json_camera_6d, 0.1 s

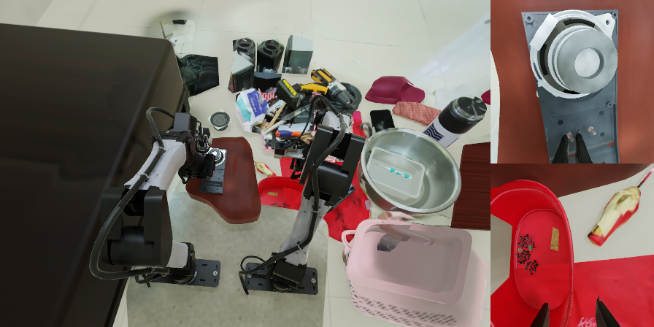R 161 27 915, -42 54 73, 8 -78 62, 36. L -115 30 847, 26 30 92, 96 3 -29, 5. Camera 917, 0 -48 -88
{"right": {"position": [0.161, 0.027, 0.915], "rotation": [-0.902, -0.326, -0.284, 0.084, -0.776, 0.625], "gripper": 0.036}, "left": {"position": [-0.115, 0.030, 0.847], "rotation": [0.117, -0.952, 0.283, 0.958, 0.033, -0.286], "gripper": 0.005}}

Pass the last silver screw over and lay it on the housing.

{"right": {"position": [0.160, 0.026, 0.916], "rotation": [-0.903, -0.323, -0.285, 0.080, -0.776, 0.626], "gripper": 0.036}, "left": {"position": [-0.116, 0.030, 0.846], "rotation": [0.112, -0.953, 0.280, 0.960, 0.031, -0.279], "gripper": 0.003}}
